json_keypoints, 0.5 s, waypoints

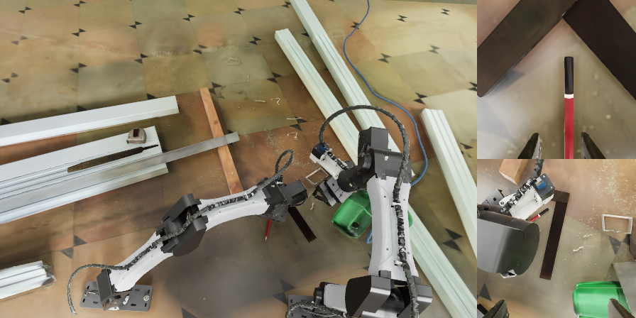R 277 -276 255, 30 30 -91, 70 -71 -1, 80. L 293 -146 29, 31 -4 -95, -19 -98 -2, 33. Camera -113 -47 949, 55 2 -83, 6 -100 2
{"right": {"points": [241.4, -312.6, 363.3, 241.9, -240.8, 255.0, 311.9, -311.8, 254.2]}, "left": {"points": [256.3, -140.8, 143.2, 288.2, -172.1, 28.8, 298.5, -120.3, 29.6]}}

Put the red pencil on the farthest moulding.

{"right": {"points": [240.9, -312.5, 362.7, 241.5, -240.6, 254.4, 311.4, -312.4, 253.4]}, "left": {"points": [258.7, -145.1, 126.6, 292.1, -179.6, 13.6, 302.6, -128.8, 13.1]}}
